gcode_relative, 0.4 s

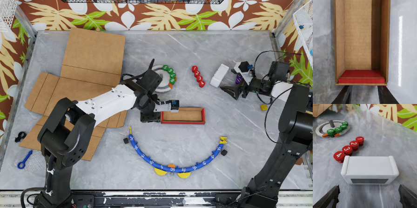R 476 -309 36, 50 75 -43, 83 -55 1, 93. L 322 -13 19, -1 -39 -92, -100 2 1, 35. Camera -4 -2 854, 41 -1 -91, -1 -100 0

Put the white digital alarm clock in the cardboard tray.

T1 G91 G1 X3.6 Y4.9 Z-0.9 A0.3 B0.0 C-0.4 S93.7
T2 G91 G1 X-1.0 Y16.4 Z7.7 A0.0 B0.0 C-0.1 S34.8
